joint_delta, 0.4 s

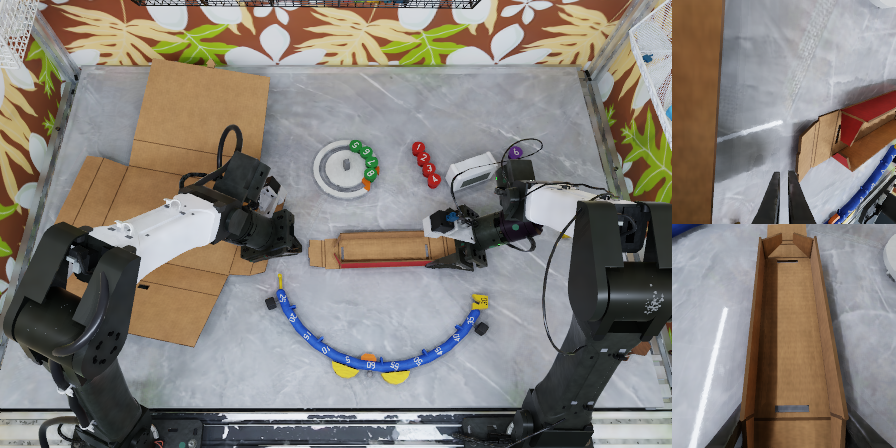R joints -1 116 63 -39 -50 -95, 326 -183 13, -2 77 -64, 100 3 0, 60. L joints -24 110 64 -27 29 -32, 321 66 27, 3 -55 -83, 4 -83 56, 2. Camera -4 -2 854, 41 -1 -91, -1 -100 0

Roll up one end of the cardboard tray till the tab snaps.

R498495497503515499496 L498513484529513505501
